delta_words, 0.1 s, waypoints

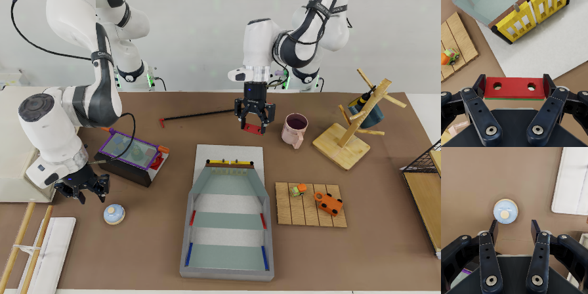R -358 752 345, 2 99 -14, -99 0 -11, 51. L 121 753 604, 0 85 -52, -80 31 51, 76. Camera 886, 1 82 58, 100 -1 0

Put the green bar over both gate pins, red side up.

R down 1 near 1 ccw 1 close 1 L left 9 up 28 near 24 tipnear 13 ccw 12 tipleft 14 close 40
